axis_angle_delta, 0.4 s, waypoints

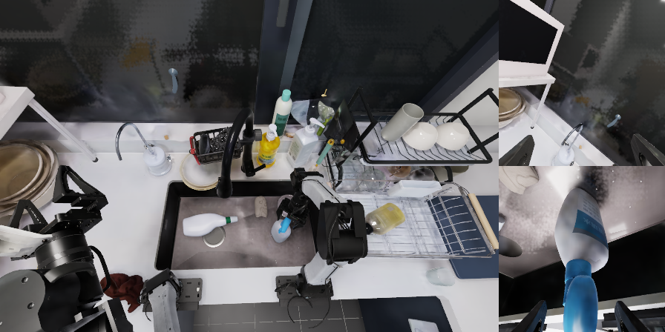R 225 -191 226, -31 20 -93, -53 -85 -1, 66. L 146 315 743, 85 51 10, 42 -80 43, 95. Camera -3 4 1079, 50 -5 -87, -3 -100 4

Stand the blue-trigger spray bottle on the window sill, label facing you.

right position: 0.0 0.3 0.0; rotation: 0.39 -0.18 0.90 0.7; gripper: 6.6
left position: 0.0 0.0 0.0; gripper: 9.5
